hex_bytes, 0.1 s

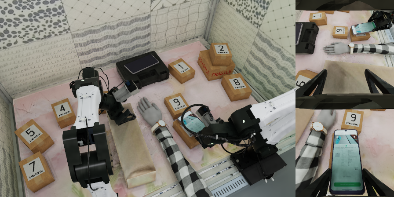R 229 818 474, -32 79 53, 83 -4 56, 74. L -73 721 521, 63 72 28, 43 -2 -90, 91. Camera 909, 0 78 62, 100 0 0

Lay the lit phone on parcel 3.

7FC7F68037FE8087FEA25800800800800800800003
